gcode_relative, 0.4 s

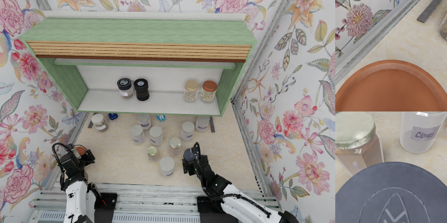R 213 -182 71, 79 28 -55, 33 -94 -1, 94. L 207 447 79, 69 48 -54, 57 -82 0, 94. Camera -116 -58 891, 63 2 -78, 3 -100 0

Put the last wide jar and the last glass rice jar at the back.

T1 G91 G1 X0.3 Y0.2 Z0.0 A0.0 B0.0 C0.0 S46.9
T2 G91 G1 X0.0 Y0.0 Z0.0 A0.0 B0.0 C0.0 S44.8
